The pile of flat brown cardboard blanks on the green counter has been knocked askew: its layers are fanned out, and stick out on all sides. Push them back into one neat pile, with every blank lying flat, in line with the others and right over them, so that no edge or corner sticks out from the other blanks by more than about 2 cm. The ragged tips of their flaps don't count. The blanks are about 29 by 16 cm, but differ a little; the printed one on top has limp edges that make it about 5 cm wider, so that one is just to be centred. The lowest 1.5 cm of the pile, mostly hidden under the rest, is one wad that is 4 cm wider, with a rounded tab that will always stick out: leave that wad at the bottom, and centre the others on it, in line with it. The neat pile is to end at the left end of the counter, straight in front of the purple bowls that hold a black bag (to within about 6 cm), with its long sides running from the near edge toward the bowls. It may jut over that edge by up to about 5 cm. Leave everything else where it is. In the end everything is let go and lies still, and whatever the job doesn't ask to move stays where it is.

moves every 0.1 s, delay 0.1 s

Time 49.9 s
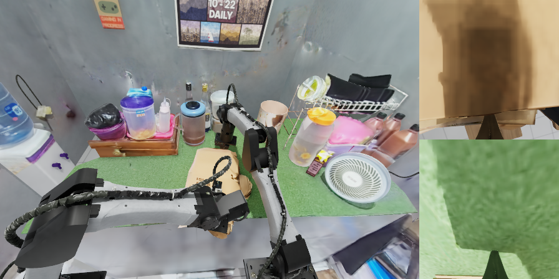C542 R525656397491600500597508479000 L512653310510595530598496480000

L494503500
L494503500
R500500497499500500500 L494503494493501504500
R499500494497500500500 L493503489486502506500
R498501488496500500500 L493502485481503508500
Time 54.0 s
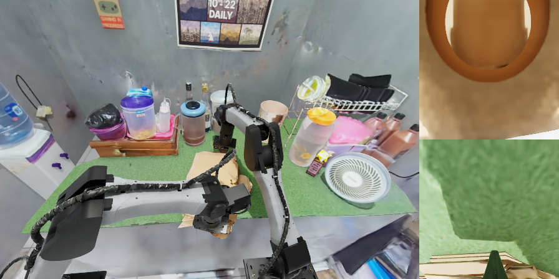C542 R523653387494600494597505478000 L509653304501600507597501477000

R490508445474498501500 L494500497
R491508445474498501500 L493501498501499503500
R491507444473498501500 L492502499501499503500
R491507444473498501500 L491502499501499503500
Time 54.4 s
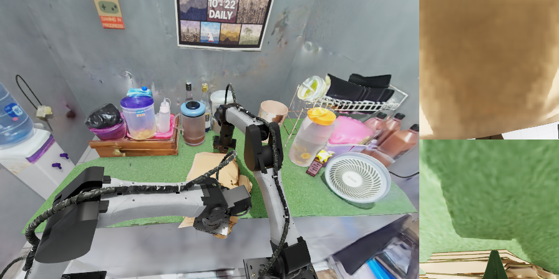C542 R523653387493599492597505478000 L510653303503600508597499477000

R491507444473498501500 L491502499501499503500
R491507445473498500500 L491502500500499504500
R491507445474498500500 L491502500500499504500
R491507446474498500500 L491502501500499504500
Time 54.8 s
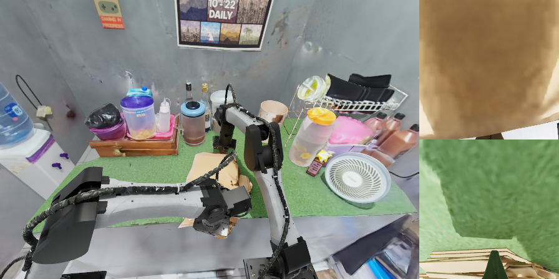C542 R523653386492599491597505478000 L510653302504600509597499477000

R491508446474498500500 L492502501500499504500
R491508447474498500500 L492502501500499503500
R491508447475498500500 L493502501500499503500
R491508447475498500500 L494502501
R491508447475498500500 L494502502
R493509462481498500500 L494502502
R496511478487498500500 L495502502
R497512487490499500500 L495502502
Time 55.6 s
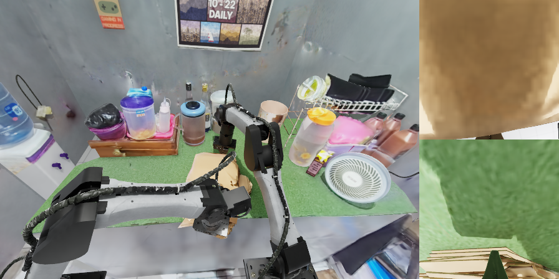C542 R523653386492599491597505478000 L510653302503600508597499477000

R497513491492499500500 L495502502
R498516496494499499500 L496502501
R498519492493498499500 L497502499
R498519488491498499500 L498502498
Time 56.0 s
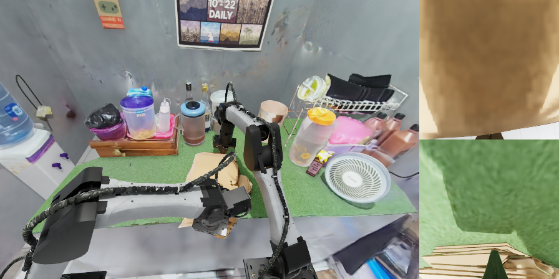C542 R522652386492599490597506477000 L509653303502600510597500477000

R497519480488498499500 L498502497
R496519474486498500500 L498502496
R495519470484498500500 L498501495
R495519466483498500500 L499501495
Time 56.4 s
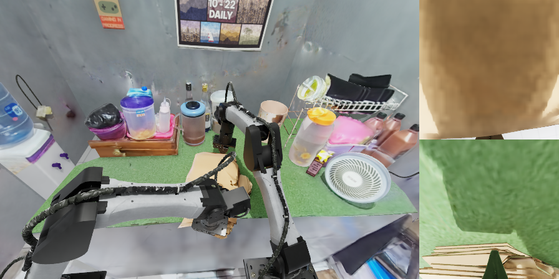C542 R522652386492599490597506477000 L508653303501599510597501478000

R495519465482498500500 L500500495
R494519462481498500500 L501500495
R494518459479498499500 L502500494
R494517456478498499500 L502500494
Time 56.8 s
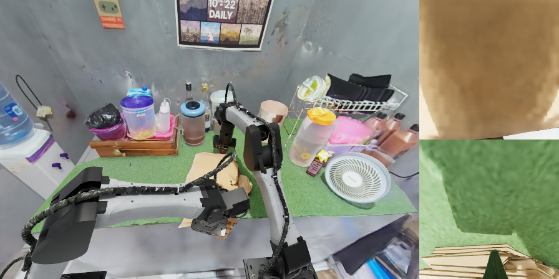C542 R522652386492599490597506477000 L508653303500599510597502478000

R493517453477498500500 L502500494
R493517451476498500500 L502499494
R493517452476498500500 L502499495
R493517452476498499500 L503499495
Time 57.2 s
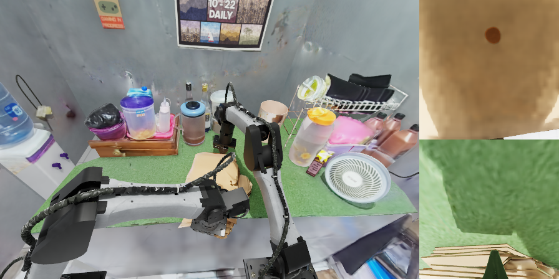C542 R522652386492599490597506477000 L508654303500599510598502478000

R493517452476498499500 L503499495
R493517452476498499500 L503499495
R493517452476498499500 L503499495
R493517452477498499500 L503499495
R493517452477498499500 L503499496
R493517453477498499500 L503499496
R493517454477498499500 L503499498
R493516454477498499500 L503499498
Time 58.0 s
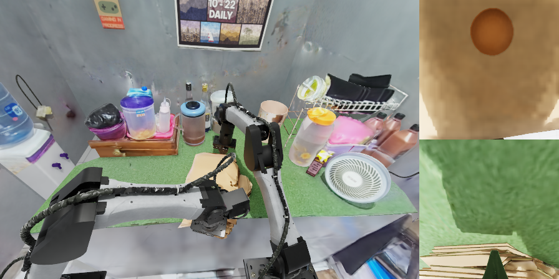C542 R522652385492599490597506477000 L508653302500600510598502478000

R493516455477498499500 L502500499
R494516455478498499500 L502499499
R494516456478498499500
R494517457478498499500
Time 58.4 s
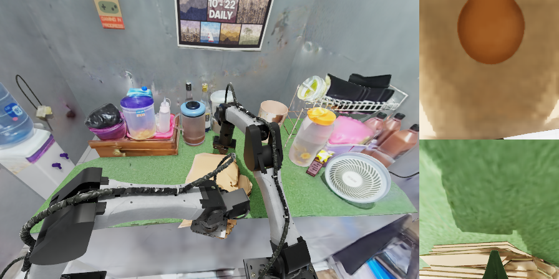C542 R522652384491599489597506477000 L508653301500600509598502478000

R494517457478498499500
R494516457479498499500
R494517458479498499500 L501500502
R494517458479498499500 L501500502
R494516458479498499500 L501500502
R494516458479498499500
R494516458479498499500
R494516458479498499500
R496516473485498499500 L499500500
R499515489491498498500 L499500499
R500515496494498498500 L499500498
R502515507499499498500 L498500495
R504515519504499498500 L498499493
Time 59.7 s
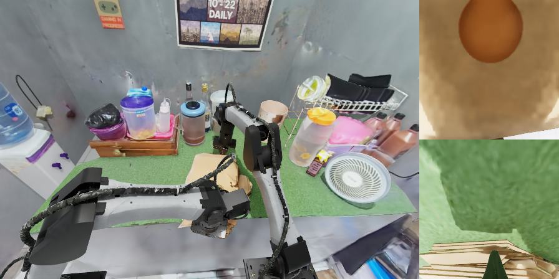C542 R522652384492599487597505477000 L508653301501600508598501478000

R503517518504499499500 L497499491
R502520515502498498500 L496500491
R501524507 L495501491
R501525505498499498500 L494503491
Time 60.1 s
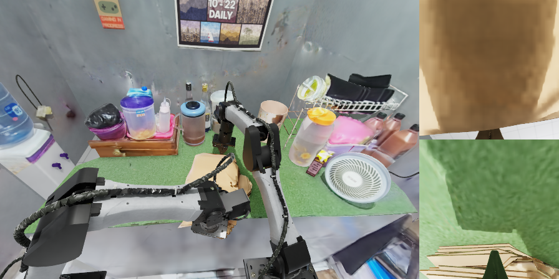C542 R522651387491599491597506478000 L509652301503599510598499479000

R501523500496499498500 L494504492499501503500
R500522497496499498500 L493504492499501503500
R499521493495499498500 L493504492499501503500
R499520489494499498500 L493504492499501503500
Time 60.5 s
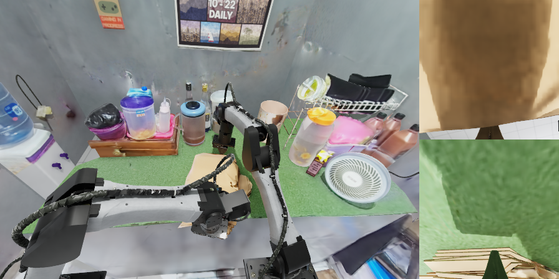C542 R522653387492599490597506478000 L509652301503599511598499479000

R499519487493499498500 L495502494499500503500
R498515486493499499500 L496501496
R497513482492499499500 L496500498
R497512479490499499500 L497500499
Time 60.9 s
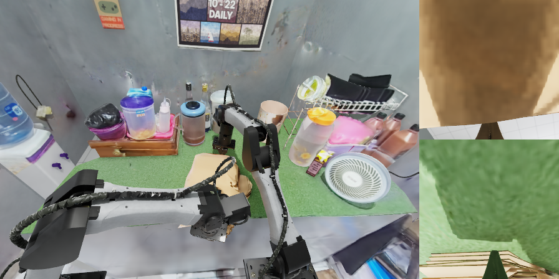C542 R522655386493599489597505478000 L508653299502599510598500478000

R497511479490499499500 L498500499
R497511476489499499500
R497511473488499499500
R496511471487499498500
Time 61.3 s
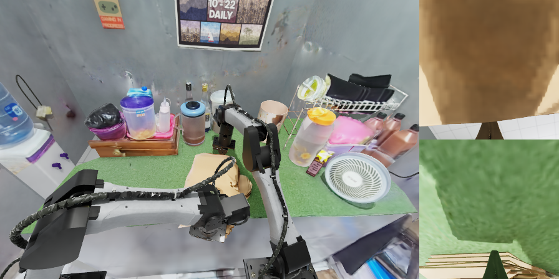C542 R522655386493599490597505478000 L507653299501600510598502479000

R496511469486499498500
R496511466485499498500
R496511466485499498500
R496511467485498498500
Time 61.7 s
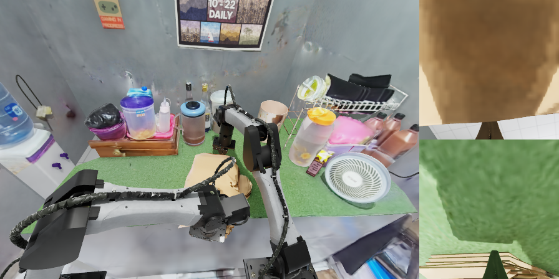C542 R522655386492599490597505478000 L507653299500600510598502479000

R496511468485498498500
R496511469485498498500
R496511469485498498500
R496511469485499498500
R496511470485499498500
R497511471486499499500
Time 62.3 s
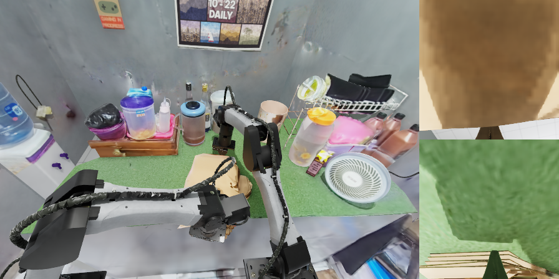C542 R522655385493599489598505478000 L507653299500600510598502479000

R497511472486499499500
R497511472486499499500
R497511472486499499500
R497511472486499499500 L502500506
R497511472486499499500 L503500512
R497511472486499499500 L503500513
R497511472486499499500 L501504512
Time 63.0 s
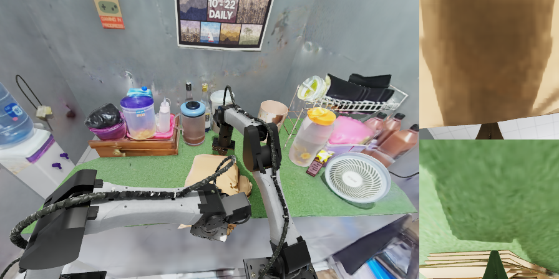C542 R522655385493599489598505478000 L509651299503599510598500479000

R497511473487499499500 L496509509499501503500
R497511473487499499500 L495511506498501504500
R502506486492499499500 L493509495501501503500
R506500500497499499500 L491505486504500502500
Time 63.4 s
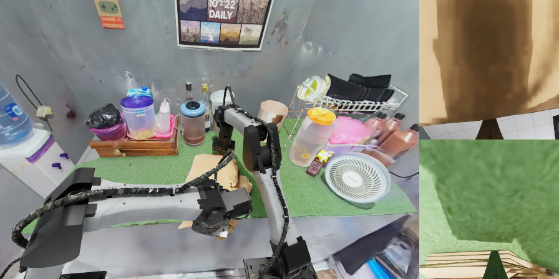C542 R522655385493599489598504478000 L510650301504599511598499478000

R510495513502500498500 L489503477506500502500
R517492519504500497500 L489491475506500500500
R524496524507499497500 L492478479506499498500
R536504513507497498500 L484470491504498497500
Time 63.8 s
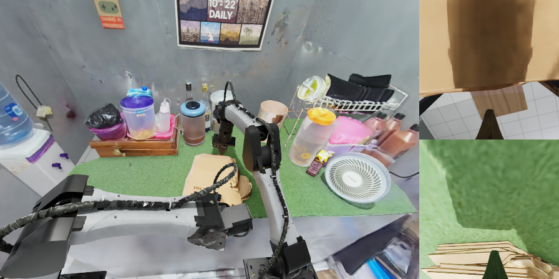C542 R522649386492599491598506479000 L507649293502599515597502476000

R547508504507494500500 L473468499502497500500
R546503501509493502500 L466474503501498503500
R542491509515490506500 L463478505500498504500
R542494508515488506500 L459483506500499505500
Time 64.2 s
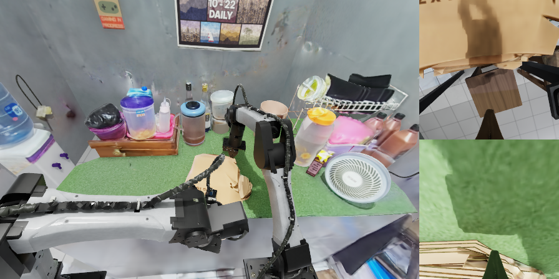C542 R535652381492599489598506482000 L503637291507598518597497477000

R541497506515486508500 L456483506499499505500
R528497511514488507500 L466489505499500505500
R526496506513487507514 L465492505499500504500
R525496501513485508506 L461496504499501505500
